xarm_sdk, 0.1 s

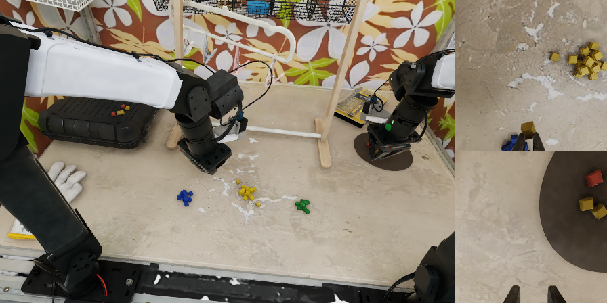R 349 -310 57, 10 3 -99, 29 -96 0, 23. L 238 98 74, 18 -15 -97, -67 -74 -1, 8. Camera -162 38 539, 70 4 -71, 9 -100 3
right.set_servo_cartesian([348.5, -310.4, 57.2, -179.9, -6.0, 16.6])
right.set_gripper_position(216)
left.set_servo_cartesian([238.2, 98.3, 74.4, -179.6, -13.3, -42.1])
left.set_gripper_position(74)

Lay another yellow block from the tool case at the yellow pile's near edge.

right.set_servo_cartesian([391.3, -328.7, 63.1, -180.0, -7.2, 16.8])
right.set_gripper_position(222)
left.set_servo_cartesian([223.0, 59.9, 67.2, -180.2, -14.1, -50.4])
left.set_gripper_position(23)
